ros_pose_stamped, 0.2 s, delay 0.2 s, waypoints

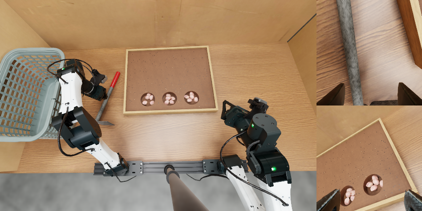R 228 -225 297, 87 7 -48, -19 -86 -47, 60. L 360 358 125, 4 -18 -98, -38 -91 15, 49. Camera 33 38 893, 33 3 -94, -2 -100 -4
right_pose: {position: {x: 0.2285, y: -0.2252, z: 0.2967}, orientation: {x: -0.836, y: 0.207, z: -0.481, w: 0.163}}
right_gripper: {position: 0.0600}
left_pose: {position: {x: 0.3604, y: 0.3582, z: 0.1254}, orientation: {x: 0.977, y: -0.190, z: 0.040, w: 0.086}}
left_gripper: {position: 0.0491}

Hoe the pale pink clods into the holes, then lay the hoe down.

right_pose: {position: {x: 0.2285, y: -0.2252, z: 0.2976}, orientation: {x: -0.836, y: 0.207, z: -0.482, w: 0.160}}
left_pose: {position: {x: 0.3525, y: 0.3499, z: 0.1357}, orientation: {x: 0.981, y: -0.173, z: 0.036, w: 0.075}}
left_gripper: {position: 0.0496}
